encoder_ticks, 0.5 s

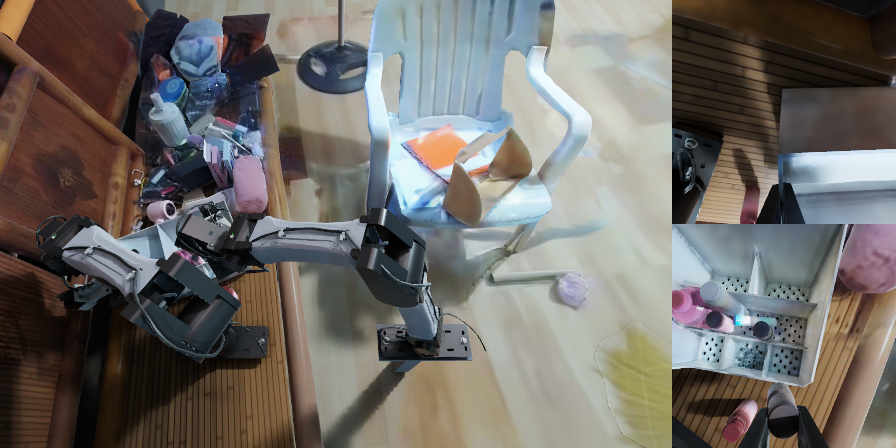R joints 75 110 90 -44 19 36, 169 204 135, 41 31 -86, 57 -82 -2, 20. L joints 61 66 52 -73 3 -54, 89 383 126, 5 2 -100, 90 42 6, 3. Camera -170 -28 856, 50 0 -87, 0 -100 0
2900,3294,3071,1549,2264,2456,20,2739,2799,2644,1215,2077,1433,3

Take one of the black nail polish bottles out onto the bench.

2952,3223,2918,1660,2247,2405,13,2739,2799,2644,1215,2077,1433,0
